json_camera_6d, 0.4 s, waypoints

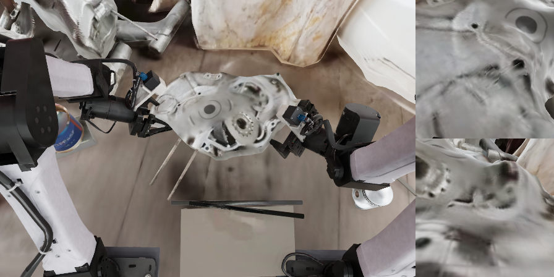R 170 -43 652, -68 -42 60, 54 -84 3, 92. L -109 -51 674, 84 15 52, 29 69 -66, 59. Camera 684, 0 -37 -93
{"right": {"position": [0.170, -0.043, 0.652], "rotation": [-0.491, -0.344, -0.801, 0.543, -0.839, 0.027], "gripper": 0.092}, "left": {"position": [-0.109, -0.051, 0.674], "rotation": [0.460, -0.704, -0.541, 0.287, 0.695, -0.660], "gripper": 0.059}}

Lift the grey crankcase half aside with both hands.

{"right": {"position": [0.120, -0.041, 0.623], "rotation": [-0.432, -0.231, -0.871, 0.399, -0.916, 0.045], "gripper": 0.092}, "left": {"position": [-0.101, -0.032, 0.630], "rotation": [0.304, -0.739, -0.602, 0.260, 0.672, -0.693], "gripper": 0.057}}
